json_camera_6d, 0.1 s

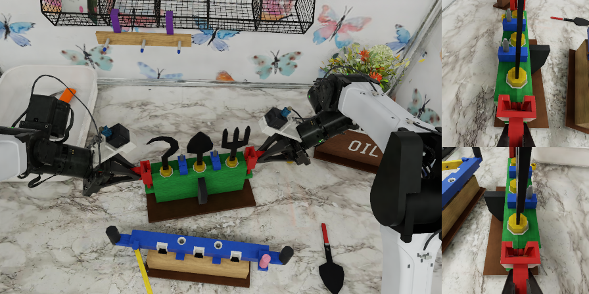R 89 19 722, -85 44 30, -21 -79 58, 12. L -180 53 674, 78 22 59, 21 80 -57, 12. Camera 698, 6 -59 -80
{"right": {"position": [0.089, 0.019, 0.722], "rotation": [-0.491, -0.429, -0.758, -0.209, -0.787, 0.581], "gripper": 0.012}, "left": {"position": [-0.180, 0.053, 0.674], "rotation": [0.594, -0.562, -0.576, 0.206, 0.798, -0.567], "gripper": 0.012}}

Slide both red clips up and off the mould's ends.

{"right": {"position": [0.090, 0.002, 0.697], "rotation": [-0.456, -0.455, -0.765, -0.194, -0.788, 0.584], "gripper": 0.000}, "left": {"position": [-0.177, 0.035, 0.648], "rotation": [0.562, -0.562, -0.606, 0.189, 0.801, -0.568], "gripper": 0.000}}
